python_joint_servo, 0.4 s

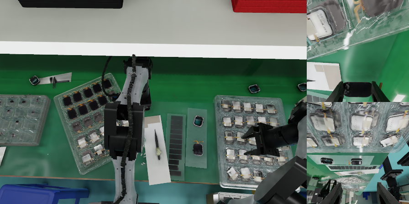R joints -36 99 77 -87 -23 49, 230 -242 127, -1 50 -87, -100 0 1, 53. L joints -4 129 106 -72 0 -103, 412 128 44, -9 1 -100, 98 17 -9, 42. Camera 41 58 836, 44 3 -90, 3 -100 -2
right.servo_j([-0.637, 1.731, 1.342, -1.518, -0.408, 0.864])
right.gripper.move(0.053)
left.servo_j([-0.063, 2.254, 1.852, -1.264, 0.003, -1.801])
left.gripper.move(0.042)

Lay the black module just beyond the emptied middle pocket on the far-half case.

right.gripper.move(0.054)
left.servo_j([-0.403, 2.191, 1.810, -1.205, 0.001, -1.848])
left.gripper.move(0.038)
